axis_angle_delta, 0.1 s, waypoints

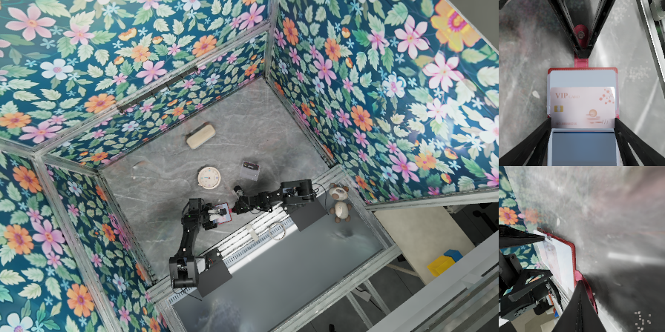R 143 27 14, 19 72 -67, -20 -64 -74, 0. L 176 126 28, -12 -41 -90, -95 31 -1, 85. Camera 51 -19 1388, 18 -12 -98, -54 -84 0

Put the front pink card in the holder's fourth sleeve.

right position: 0.5 0.8 3.1; rotation: 0.89 -0.46 0.00 4.4
left position: 0.2 0.2 -0.2; rotation: -0.96 0.27 -0.07 5.1; gripper: 8.0
